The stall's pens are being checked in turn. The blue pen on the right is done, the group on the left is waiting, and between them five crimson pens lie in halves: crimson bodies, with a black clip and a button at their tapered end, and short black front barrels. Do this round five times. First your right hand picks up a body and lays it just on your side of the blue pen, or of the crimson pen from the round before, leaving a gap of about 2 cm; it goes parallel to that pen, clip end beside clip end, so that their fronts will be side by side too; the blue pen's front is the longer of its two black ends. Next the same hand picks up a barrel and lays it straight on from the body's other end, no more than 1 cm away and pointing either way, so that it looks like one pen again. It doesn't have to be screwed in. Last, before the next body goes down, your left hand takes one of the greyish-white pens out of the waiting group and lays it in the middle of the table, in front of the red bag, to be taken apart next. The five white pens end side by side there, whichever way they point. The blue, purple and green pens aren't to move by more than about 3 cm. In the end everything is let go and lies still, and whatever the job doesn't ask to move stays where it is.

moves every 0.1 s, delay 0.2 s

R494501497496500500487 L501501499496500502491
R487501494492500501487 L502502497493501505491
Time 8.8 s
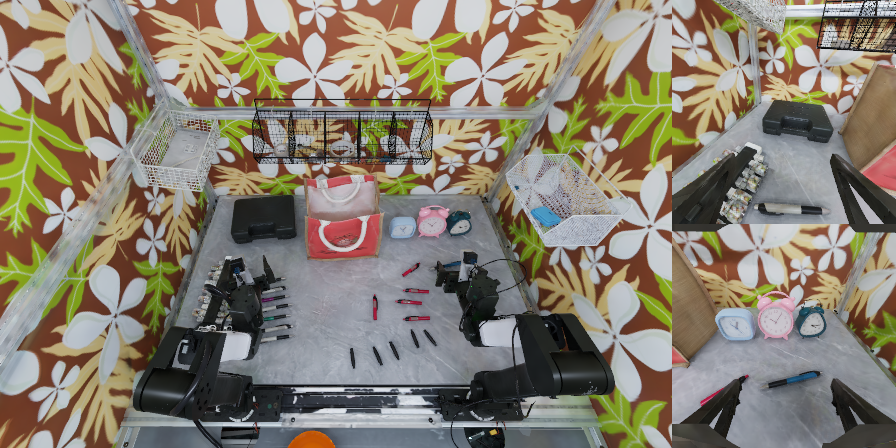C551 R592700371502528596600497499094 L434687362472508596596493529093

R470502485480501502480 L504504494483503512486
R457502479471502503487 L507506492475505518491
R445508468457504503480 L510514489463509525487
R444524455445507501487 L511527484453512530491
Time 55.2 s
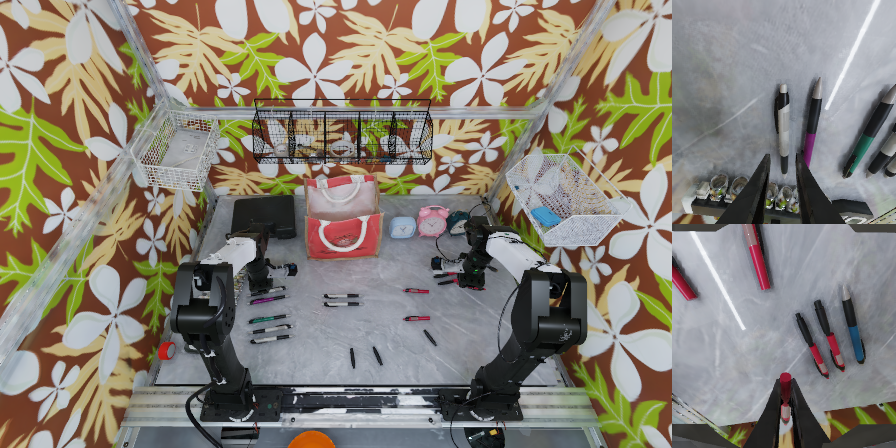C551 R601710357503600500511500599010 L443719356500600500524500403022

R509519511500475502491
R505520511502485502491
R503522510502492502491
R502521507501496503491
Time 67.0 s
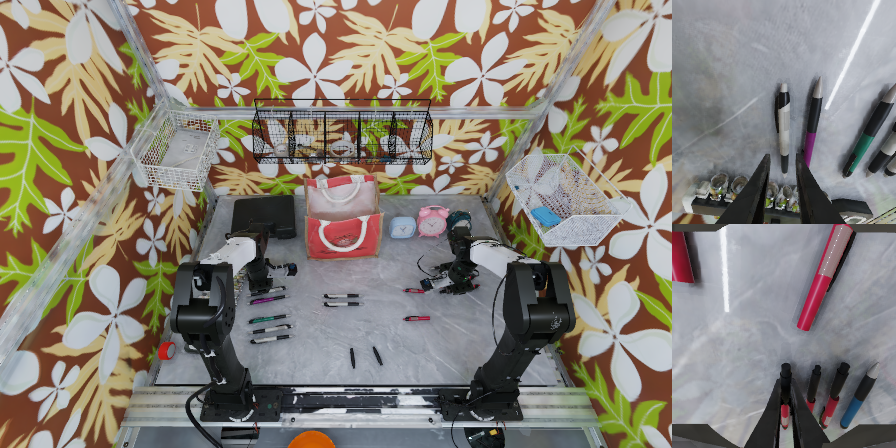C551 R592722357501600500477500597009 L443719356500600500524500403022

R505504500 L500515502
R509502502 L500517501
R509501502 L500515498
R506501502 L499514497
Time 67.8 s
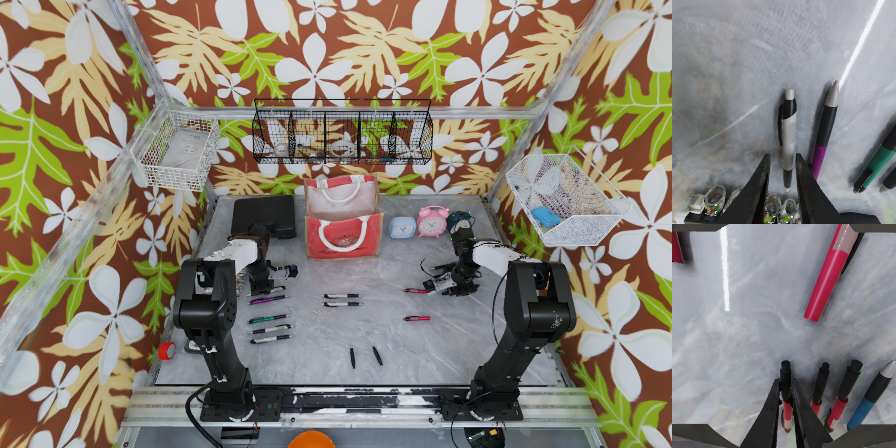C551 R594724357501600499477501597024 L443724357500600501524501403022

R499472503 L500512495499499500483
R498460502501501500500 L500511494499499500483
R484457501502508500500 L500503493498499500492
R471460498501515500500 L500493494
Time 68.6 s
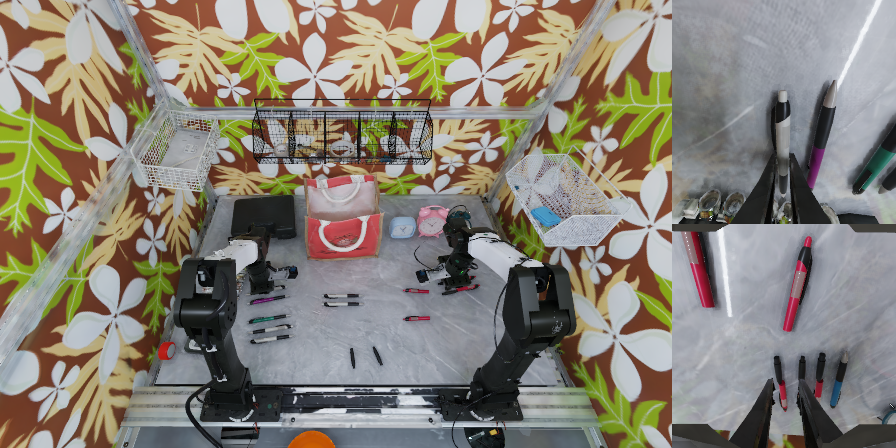C551 R582714358501600500488500599029 L443721356500600499524499403010

R483512501500514500500 L552474478498506500491
R493515503501510500500 L570488471497508500491
R496512502501506500500 L581495470498508500491
R497509502501503500500 L584496470499507500491
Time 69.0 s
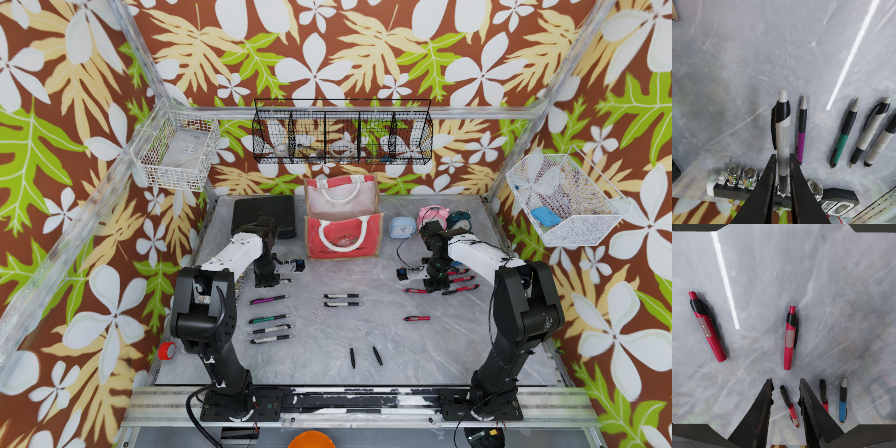C551 R574717357501600499502501600029 L456711354500600500516500401010

R497505503 L584496471500505500491
R497502502 L584496474500504500491
R497501501 L577502478499502500491
R497501500 L569508479499500501491
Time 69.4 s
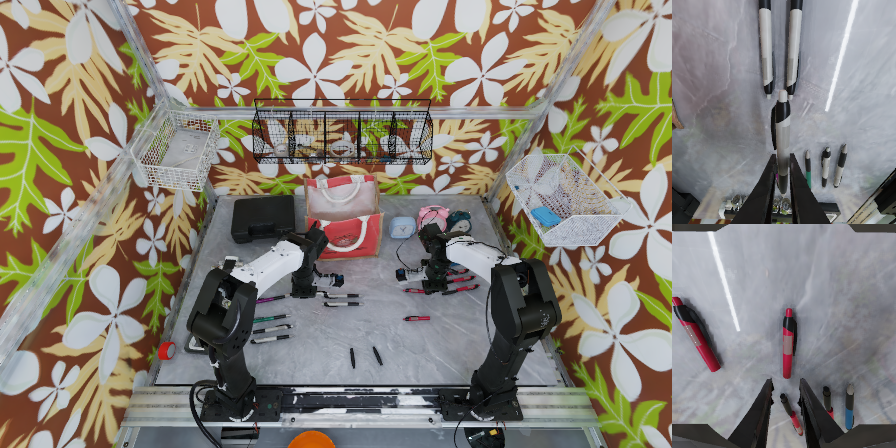C551 R574719357501600499503501600029 L486709346500600501502501400010

R497501500 L548514483498498501491
R497501500 L533517487499497501491
R497500500 L516518493499496501491
R498500500 L509518499500496500491
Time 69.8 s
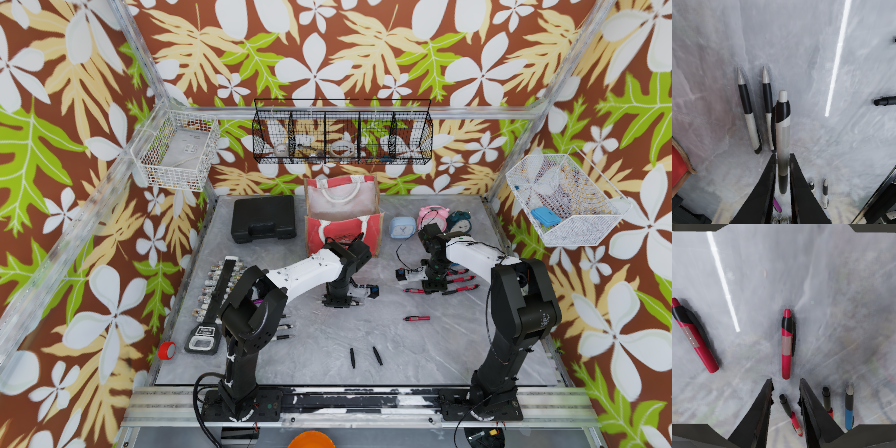C551 R574719357501600499504501600029 L505713340499600500498500400010

L506514501
L504512500
L502510498
L500509497
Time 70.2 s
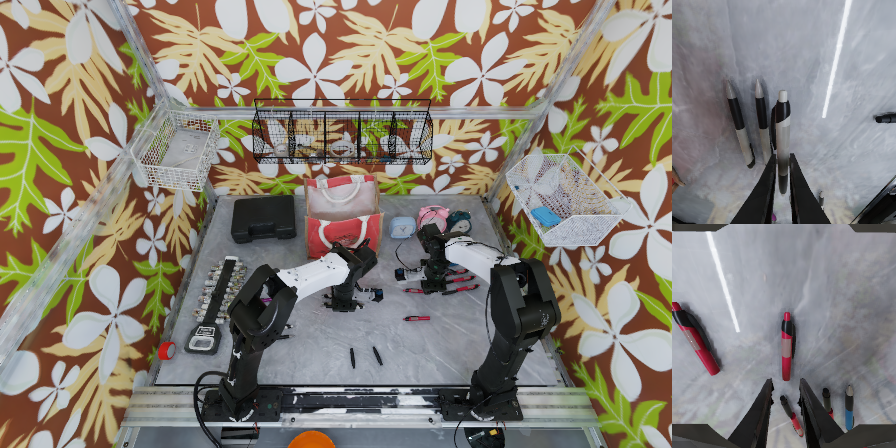C551 R573719357501600499505500600029 L506716340499600500501500400010

L500508496
L500508496
L499507495
L499507496
L499506496
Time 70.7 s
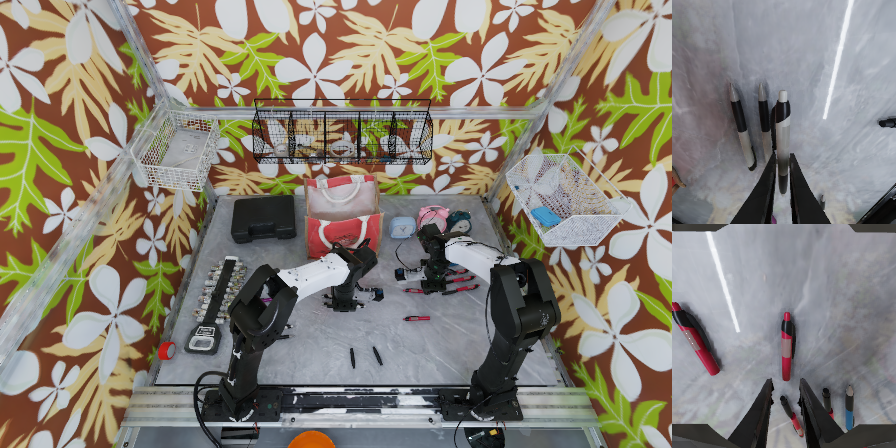C551 R573719357501600499505501600029 L506717340500600500502500400010

L501504498
L501502498
L502500499
hold
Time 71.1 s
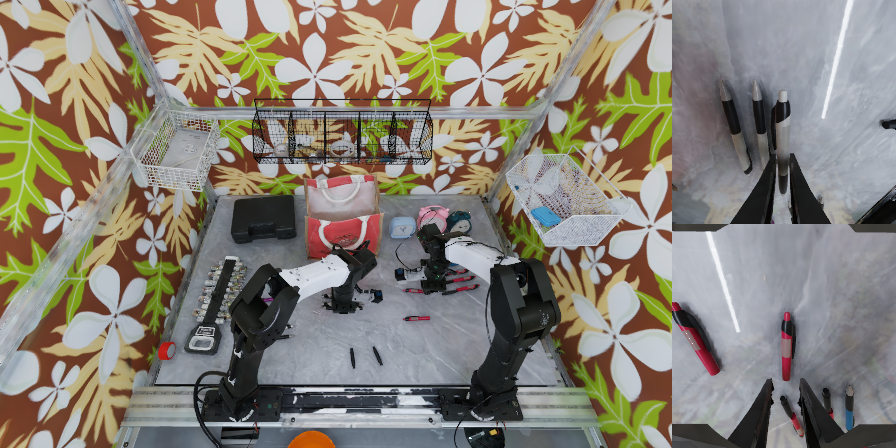C551 R573719357501600499505501600029 L506718340499600499502499400010

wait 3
R499506502 L501505501
R498512503 L503511501
R498515503 L502515500
R499514501 L500515499
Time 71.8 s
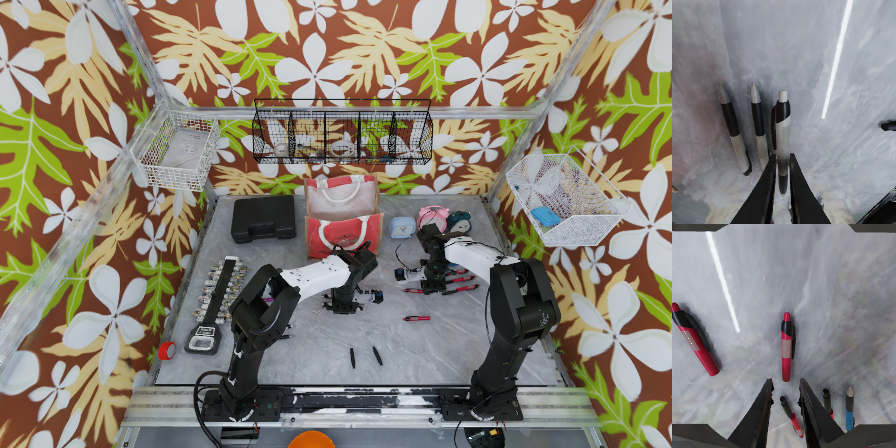C551 R573720357501600499504501600029 L507719340499600499502499400010

R500510501 L499511499
R500508501 L500508500
R500508501 L500505501501500499514
R500508500 L500504501501500499514
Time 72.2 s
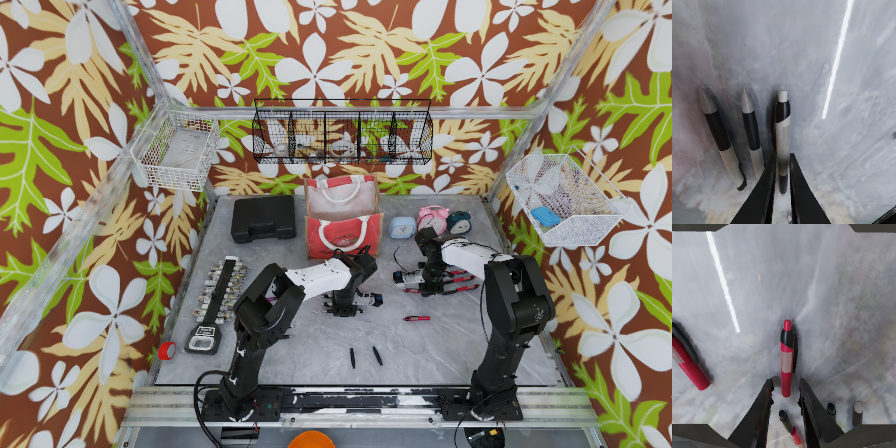C551 R573724357501600499504501600029 L506723339498600499502499400010

R500508500 L500496501501500500512
R501510499 L500488500
R501510498500500500477 L499474500
R501511498500500500477 L499461501
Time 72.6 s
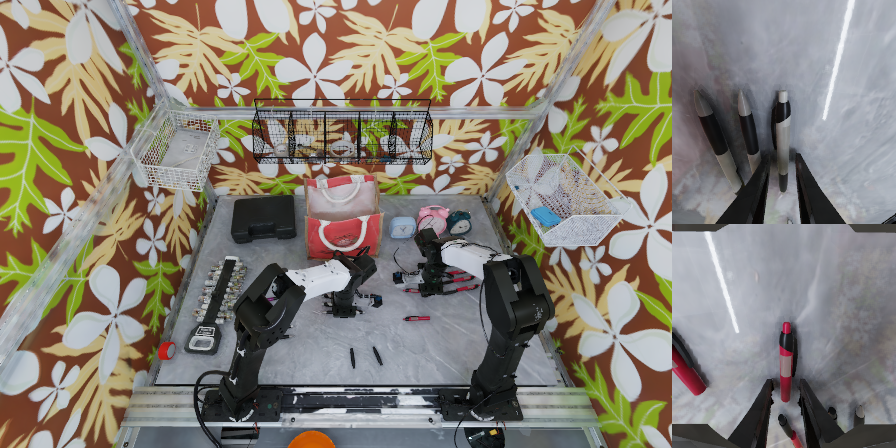C551 R573725357501600499504501600029 L506724339499600499502499400022

R500501495499500500489 L488457500501499499500
R501493494 L476457496502498498500
R501476495499501500500 L453468489501496499500
R501459495499502500500 L435480485500494500500
